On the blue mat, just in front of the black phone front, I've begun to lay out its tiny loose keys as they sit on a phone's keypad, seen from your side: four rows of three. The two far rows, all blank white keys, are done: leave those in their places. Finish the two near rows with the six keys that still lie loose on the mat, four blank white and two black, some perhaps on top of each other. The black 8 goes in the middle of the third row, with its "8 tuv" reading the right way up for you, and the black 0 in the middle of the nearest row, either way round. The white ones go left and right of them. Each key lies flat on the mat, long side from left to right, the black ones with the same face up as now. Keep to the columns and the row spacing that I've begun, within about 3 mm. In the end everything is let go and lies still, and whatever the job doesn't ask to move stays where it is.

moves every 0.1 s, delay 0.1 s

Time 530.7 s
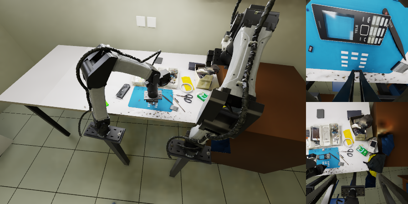C552 R575590357506588547598505479093 L504663363499600500600501497013

L496507498499511503500
L495507497499507504500
L495505497499505503500
L496501498500503502500
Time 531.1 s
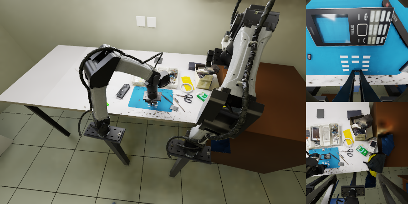C552 R575590357506588547598505479093 L503666363496600499599504486013

L497499498
L497498499
L497498499
L497498499
L497498499
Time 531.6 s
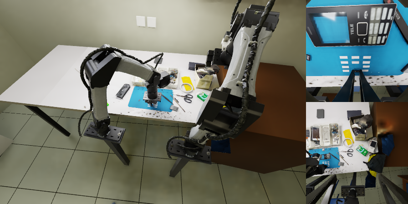C552 R575590357506588547598505479093 L503666363496600499599504485013

L497498499
L497498499
L497498500
L497498500
